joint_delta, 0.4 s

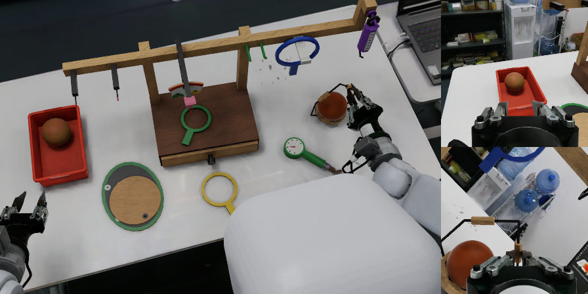R joints -44 29 -22 82 23 3 31, 608 -445 112, 98 -7 -19, 9 -70 71, 12. L joints 61 1 9 -114 -82 -6 -13, 499 360 179, 83 -20 -53, -23 -97 0, 41. Camera -31 79 1314, 42 -12 -90, -27 -96 0

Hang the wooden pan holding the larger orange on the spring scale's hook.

R485436524598554439530488 L500500500500500500500499
